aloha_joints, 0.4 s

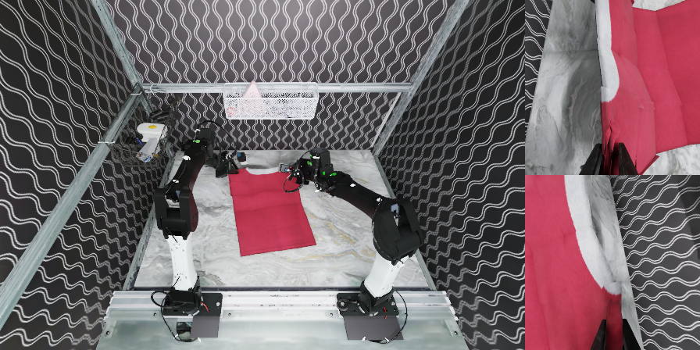R joints 23 105 78 -5 -14 -64, 478 -61 186, 66 54 -53, 70 -18 69, 11. L joints -3 122 114 -62 36 81, 473 172 179, 24 -60 -76, -97 -6 -25, 12. Camera -120 58 895, 62 0 -78, 0 -100 0
[-0.055, 2.121, 1.982, -1.081, 0.635, 1.413, 0.13, 0.394, 1.832, 1.355, -0.089, -0.237, -1.110, 0.12]

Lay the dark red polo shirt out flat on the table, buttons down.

[-0.072, 2.342, 2.184, -1.076, 0.650, 1.395, 0.00, 0.319, 2.034, 1.479, -0.100, -0.354, -1.155, 0.00]
